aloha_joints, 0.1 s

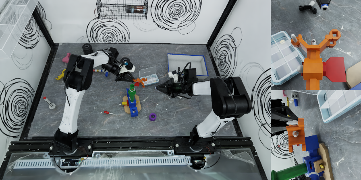R joints 3 92 33 8 -57 43, 304 -146 89, 30 85 -43, -13 -41 -90, 12. L joints -21 137 102 -52 61 89, 376 2 68, -28 -83 -48, -94 33 -2, 13. Camera -196 20 860, 53 -4 -85, -3 -100 3
[-0.369, 2.400, 1.788, -0.914, 1.061, 1.549, 0.14, 0.059, 1.612, 0.577, 0.138, -0.997, 0.751, 0.12]

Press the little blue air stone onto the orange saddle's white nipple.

[-0.369, 2.400, 1.788, -0.914, 1.061, 1.549, 0.00, 0.116, 1.720, 0.555, 0.567, -1.026, 1.000, 0.00]
